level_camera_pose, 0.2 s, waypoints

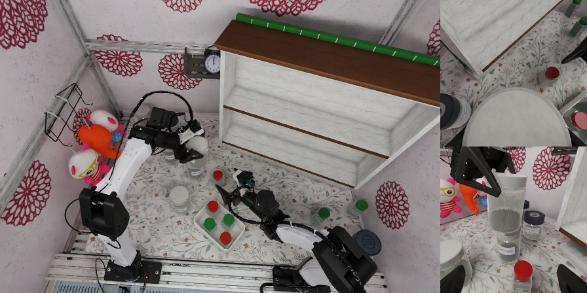R 40 787 393, -69 7 72, 72 0 70, 93. L -75 734 497, 76 62 20, 28 -3 -96, 80. Camera 982, 1 82 57, 100 -1 0
R510697348431507572572500570093 L481683374576562520528497404080

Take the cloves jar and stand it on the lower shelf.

L489683366581558509514496401066
